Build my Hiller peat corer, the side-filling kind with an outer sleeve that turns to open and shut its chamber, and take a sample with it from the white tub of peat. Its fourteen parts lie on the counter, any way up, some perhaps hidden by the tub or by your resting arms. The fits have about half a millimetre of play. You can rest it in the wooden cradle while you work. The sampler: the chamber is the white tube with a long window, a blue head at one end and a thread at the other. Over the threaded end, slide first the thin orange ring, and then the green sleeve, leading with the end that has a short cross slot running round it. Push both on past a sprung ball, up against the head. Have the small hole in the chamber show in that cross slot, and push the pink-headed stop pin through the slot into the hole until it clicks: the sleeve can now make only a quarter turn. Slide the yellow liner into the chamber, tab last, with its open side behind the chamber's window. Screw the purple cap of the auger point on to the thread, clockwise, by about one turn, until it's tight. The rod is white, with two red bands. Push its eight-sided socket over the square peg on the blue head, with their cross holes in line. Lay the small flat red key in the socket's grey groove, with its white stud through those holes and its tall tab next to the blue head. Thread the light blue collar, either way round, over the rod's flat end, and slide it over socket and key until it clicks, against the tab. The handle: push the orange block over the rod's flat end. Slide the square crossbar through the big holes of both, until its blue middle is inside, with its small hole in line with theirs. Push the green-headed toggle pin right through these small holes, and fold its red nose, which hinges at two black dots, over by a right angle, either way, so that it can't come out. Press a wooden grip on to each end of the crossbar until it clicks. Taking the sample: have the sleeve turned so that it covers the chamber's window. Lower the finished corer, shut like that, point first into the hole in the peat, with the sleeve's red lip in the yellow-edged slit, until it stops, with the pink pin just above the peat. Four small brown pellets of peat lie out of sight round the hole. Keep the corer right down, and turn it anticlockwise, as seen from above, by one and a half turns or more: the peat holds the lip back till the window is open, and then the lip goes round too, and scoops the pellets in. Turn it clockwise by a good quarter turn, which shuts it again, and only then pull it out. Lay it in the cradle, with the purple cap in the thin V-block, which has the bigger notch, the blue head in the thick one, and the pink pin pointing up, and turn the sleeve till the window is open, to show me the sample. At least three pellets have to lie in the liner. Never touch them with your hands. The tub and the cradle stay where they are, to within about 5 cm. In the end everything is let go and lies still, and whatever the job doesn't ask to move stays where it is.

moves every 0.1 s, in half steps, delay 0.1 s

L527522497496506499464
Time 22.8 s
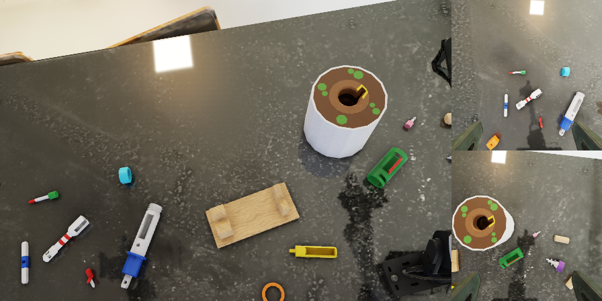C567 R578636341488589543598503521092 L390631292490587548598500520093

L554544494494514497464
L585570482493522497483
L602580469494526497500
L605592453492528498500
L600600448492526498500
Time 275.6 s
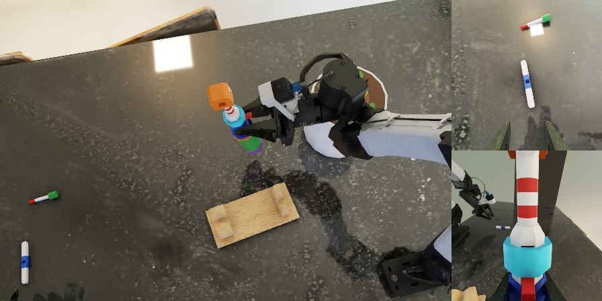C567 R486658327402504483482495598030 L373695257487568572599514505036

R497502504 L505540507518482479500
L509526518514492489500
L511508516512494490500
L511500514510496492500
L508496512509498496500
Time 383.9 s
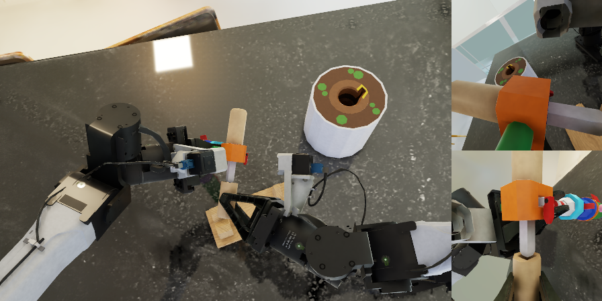C567 R482642292416513552529593524023 L488648312591534524506546412013

R499500504
R501500504
hold
hold
hold
hold
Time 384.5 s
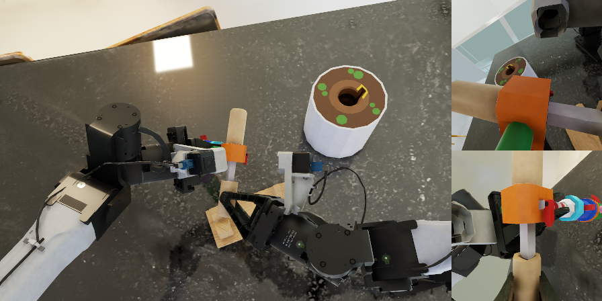C567 R482642293416513552529593524023 L488648312591534524506546412013

hold
R500502502
R500502502
R501500504
R501500504
R501498506
R500496508
R502496511
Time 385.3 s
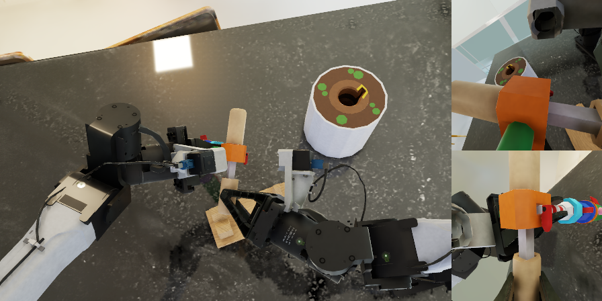C567 R482642294416513553529593524023 L488648312591534524506546412013

R502492513
R502492513
R502492513 L500502498500502502490
R504492513504500501490 L501502496
R504490513 L503502494500504500490
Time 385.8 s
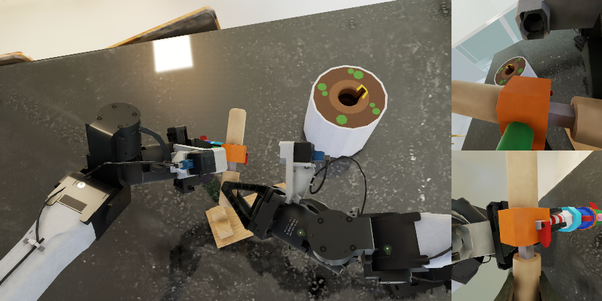C567 R482641296416513552529593523023 L487649312591534524506546411013

R505490515504504501490 L503500494
R507488518504506501490 L503500493500504500490
R505490515504506501490 L503500494
R507488518504506501490 L503500494
R508486522504506503490 L503502493
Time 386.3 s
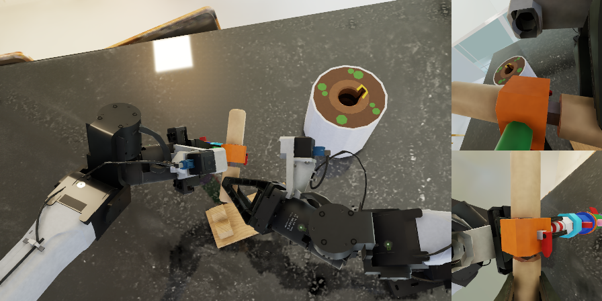C567 R483640298416513552529593524023 L487649312591534524506545411013

R509484526504506503490 L503502493
R513480529504510503490 L505504487498508500490
R516478532504514503490 L506506481496510499490
R517478530505516505490 L509506477494512499490
R518476532505518507490 L509508475494512499490
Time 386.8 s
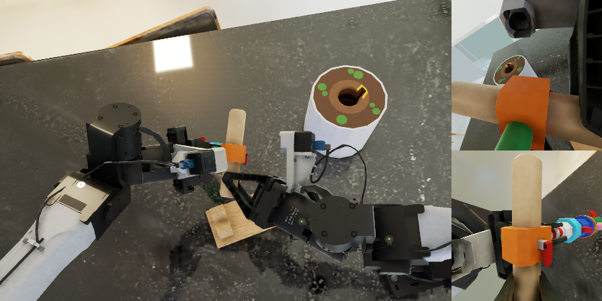C567 R483640300416513552529593524023 L487649312591535524506545411013

R518476534505518507490 L509508475496514497490
R518476534505518507490 L509508475496514497490
R518476534505518507490 L509508475496514497490
R517480528503516505490 L508506479496512497490
R514482523503514505490 L507504483498510498490
R511484518503512505490 L505502487498508498490
R509488514504508503490 L504500491500506498490
R506490509502506502490 L503500494
R503494505502504500490 L502498498502504498490
R502496500502500500490 L500496502502502498490
R500496500 L502496502
L502496502
L502496500
L502496500
L502496500
L502496500
L502496500
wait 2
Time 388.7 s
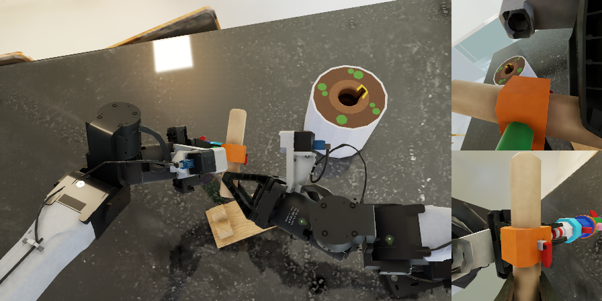C567 R483640300415513552529592525023 L487648312591535524506546411013

hold
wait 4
R502502500500502500523
R502502500500502500523 L502504500
R500504500498500500518 L502504500
R498504498 L499506504
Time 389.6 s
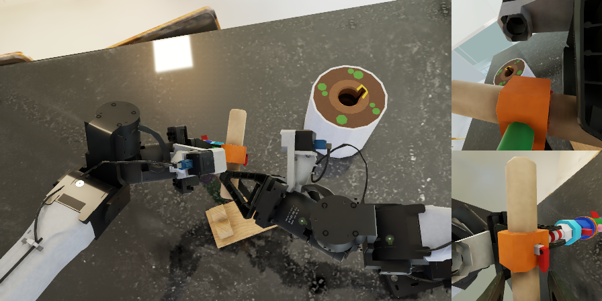C567 R483639300416512553529592525044 L488647311592533522504546411013

R498504498 L499508506
L499508506
R518498483 L499506506
R537494468 L499504504
R547492468509494498500 L479478512499496494490
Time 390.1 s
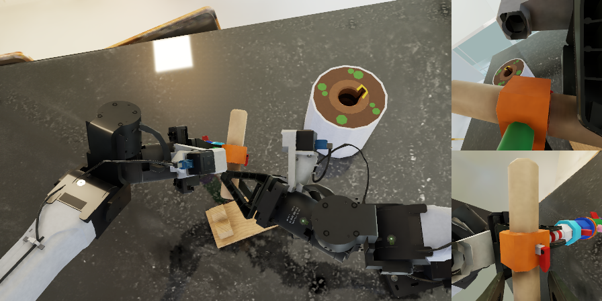C567 R484638299416513552529592525045 L488648312592534522504546411013

R550504475516492491500 L461456521499494485490
R517532509537488477500 L453422521499498473490
R483542535553482470500 L455398514501502465490
R465548554566476464500 L471392492501510465490
R461560556574472457500 L482398476498516467490
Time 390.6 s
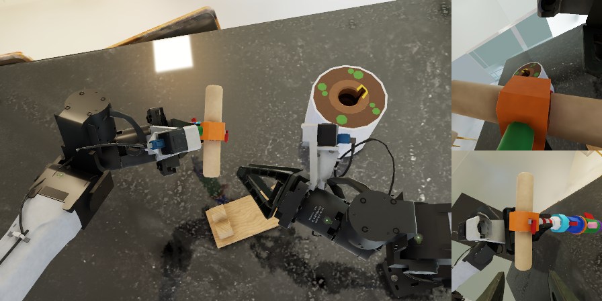C567 R489632301414503551527587541045 L481639319594522528514548413013

R465558552582468457500 L492430468494514478490
R468556551588464458500 L496454469492510486490
R475558546597464460500 L495470475493506493490
R478562539603462461500 L494474478499504496490
R483568523607460464500 L494476480
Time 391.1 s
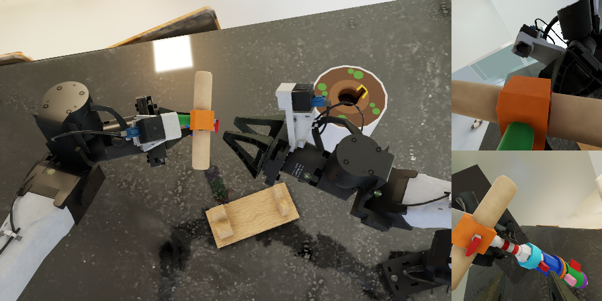C567 R484635318409491541532549581045 L480631318597512522514544412013

R484570511608458468500 L493474482
R487574493603458473500 L492478486
R489576484596458476500 L496486489
R476558477575466482512 L499496496
R464538477558472487512
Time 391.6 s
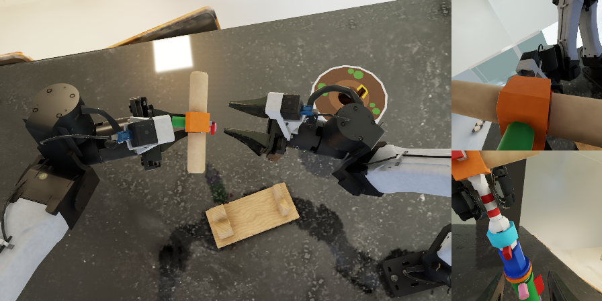C567 R483644325402484514517486598048 L480628316597510521514546412013

R469516480536482495506 L499504504
R484510487521488496500 L500504502
R492514490509492496500 L500502502
R493514493505494497500 L500502502
R494516497 L500502502
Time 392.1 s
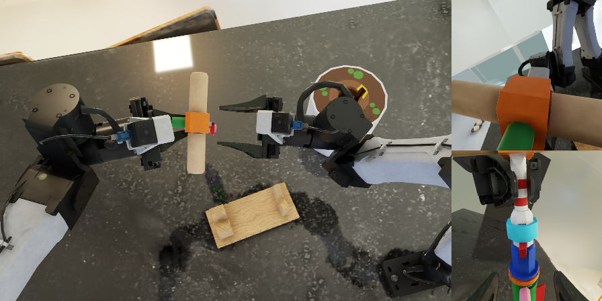C567 R480646322401485502507466594056 L480628315597510521514545412013

R494518497
R496514497
R498506498
hold
hold
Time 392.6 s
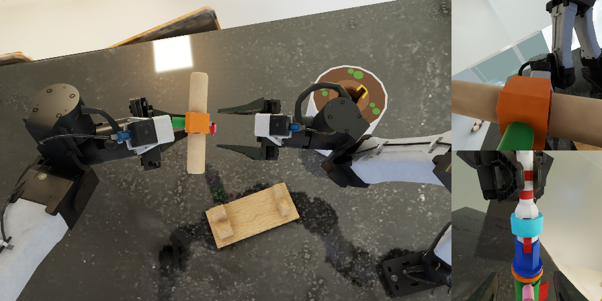C567 R479648322401486501505466594056 L479628315597510521514545412013

hold
R484494501
R469488500
R463484501500500498500
R471488501
R477492504
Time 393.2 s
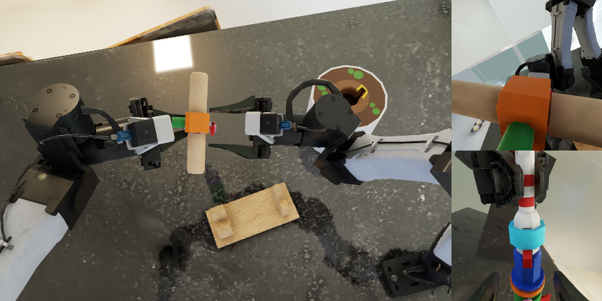C567 R475646322401487499504465594056 L479628315597510521514545412013

R479496504
R477500504
R485500505
R485500505
R485500505
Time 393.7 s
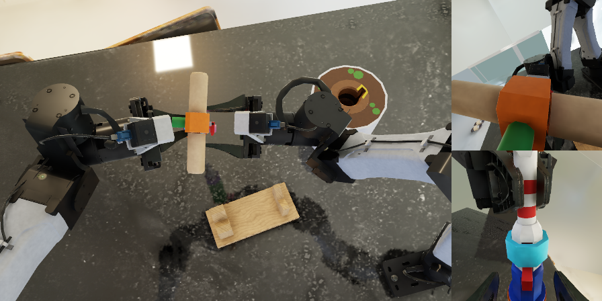C567 R471645322401487499503464593056 L479628315597510521514545412013

R479500504
R481500504
R487500506
R493502505
R495502503
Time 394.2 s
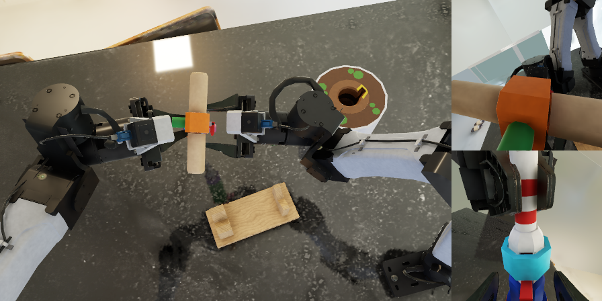C567 R469644322401487499504464593056 L479628316597510521514545412013

R495504503
R495504503
R497502504
hold
hold
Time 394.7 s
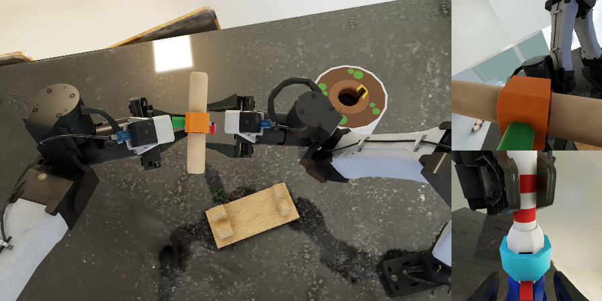C567 R468645322401487500505465594056 L479628316597510521514545412013

hold
hold
hold
R500500498500500500460
R500500498500500500460
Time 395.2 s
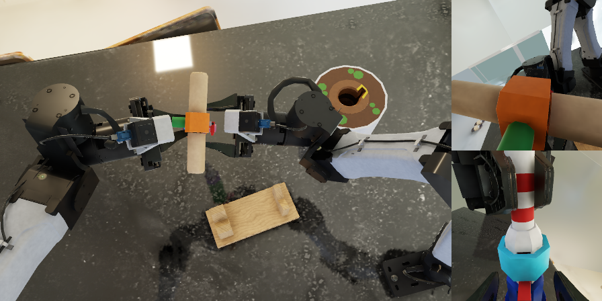C567 R468645322401487501505465594046 L479628316597510521514545412013

R500500498500500500465
R502500502500502500472
R502500502500500500471
R502500502500500500471
R502498500
R500498500
R500500500
R500498500
L502502500498500500523
L502502500498500500523
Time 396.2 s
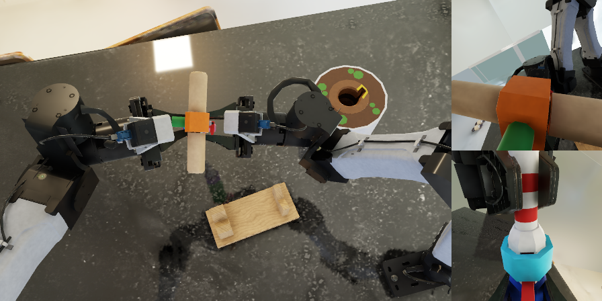C567 R468645322401488500505465594030 L479627316597510521514546412016

L500504500498500500517
R502488500 L503516494492502500500
R502490500 L503516494492502500500
R504490501 L503516494492502500500
R502490500 L478512490494502501500
R502490500 L452510485494502501500
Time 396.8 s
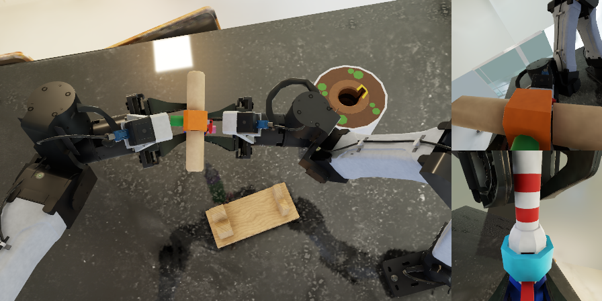C567 R468646322401489500504466594030 L479626316597509522515548414035

R517480520498508502490 L436508481494500501500
R530466536494516501490 L433512479
R547452552490524500490 L449522482493502503500
R565426564491530506490 L460532486491504502500
R570406558496530511490 L471534492491502502500
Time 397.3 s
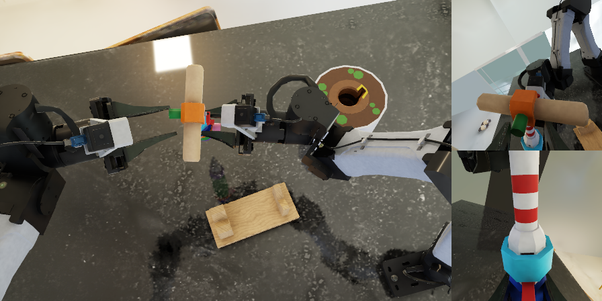C567 R470650326400496506507472596030 L468622314597509523516548414035

R581398565495536515490 L482532490491504502500
R579410554493534513490 L489530494491502502500
R580418548490530510490 L494530501493500503500
R563434531494522509490 L493528503494498501500
R568436528494522509490 L493528505491496502500
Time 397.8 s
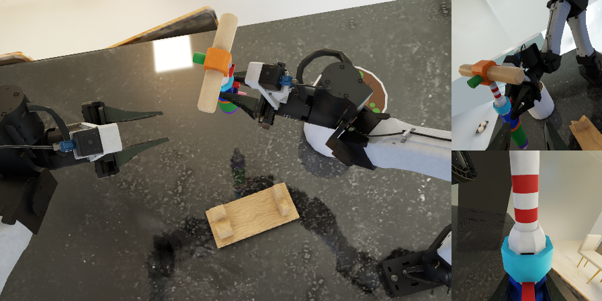C567 R482639340404496528528478593030 L466623312598509520513548414036

R574434527494524509490 L493530505491496502500
R586432531492528511490 L495530505491496502500
R571432522498522512490 L497522506494498501500
R574434516498524512490 L497514506
R579442513494524511490 L499508506
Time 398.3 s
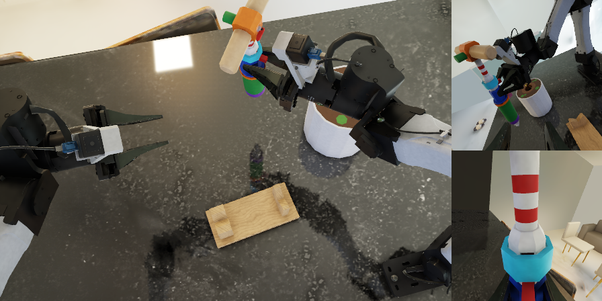C567 R494633348410498544543484589030 L465625312597510521514546412036

R592440518492528511490 L499508504
R575442513496522511490 L501506504
R576442507498524512490 L501504504
R581448502496524511490 L501504504
R597446503494530511490 L501502504
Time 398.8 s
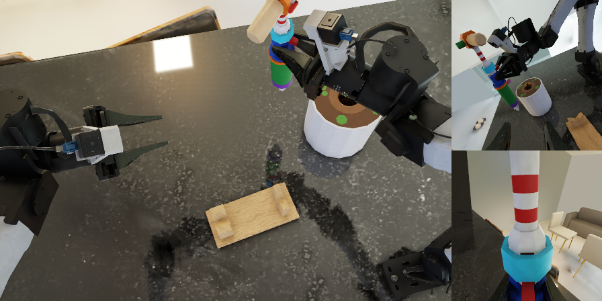C567 R508629353419503559558491581030 L465626312597510521514546412036

R577448501500524512490 L501502504
R576450495500524512490 L501502504
R581460491496524511490
R593464492494528511490
R575460492500524512490
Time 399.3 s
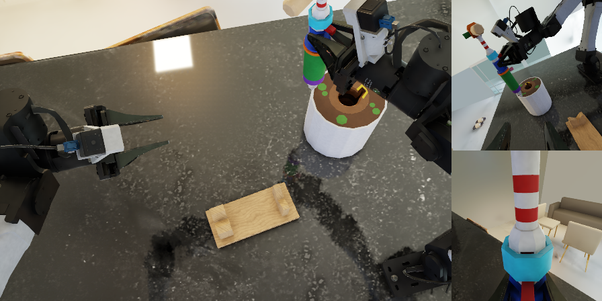C567 R522626355430505571571496570030 L465626312597510521514545412036

R565462488502520513490
R556472484500516510490
R556478484498516510490
R552476486498516510490
R543476486500512510490
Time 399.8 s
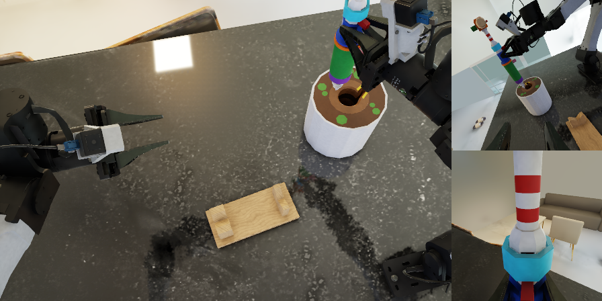C567 R534623355440506580580499560030 L465626313597510521514545412036

R535480486502510509490
R529484485502508509490
R525492485503506507490
R525496487501506506490
R525494487503506507490
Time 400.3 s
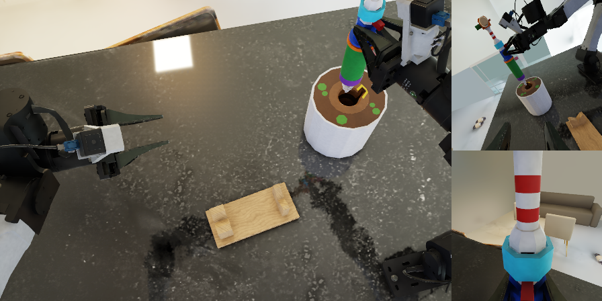C567 R538624355445507584584501555030 L465626313597510521514545412036

R523490486502504509490
R519486487502502509490
R512480488505502507490
R509480487505500507490
R509480487505500507490
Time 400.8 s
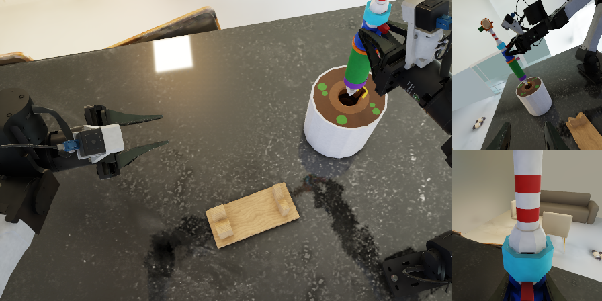C567 R541625355448507585585502552030 L465626313597510521514545412036

R507480487505500507490
R506482489505498505490
R503490493
hold
R496500499
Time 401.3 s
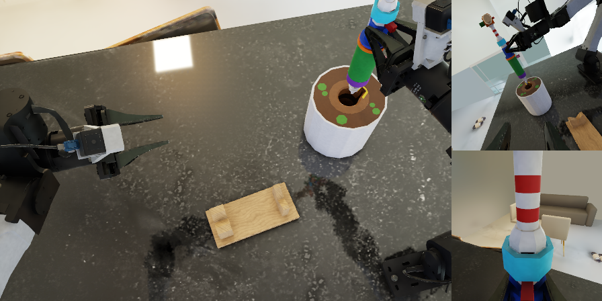C567 R542623354449504586586503551030 L465626313597510521514545412036

hold
hold
hold
hold
hold
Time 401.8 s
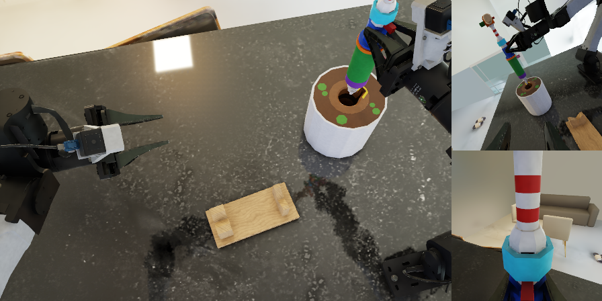C567 R542623353447504585585503553030 L465626313597510521514545412036

R500506502
R500512500
R500534502
R500550502
R500554500
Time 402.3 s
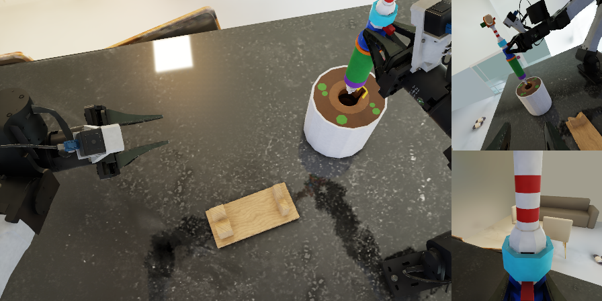C567 R542625354447502585585503553030 L465626313597510521514545412036

R500536500
R500526500
R500520500
R500524500
R500528500
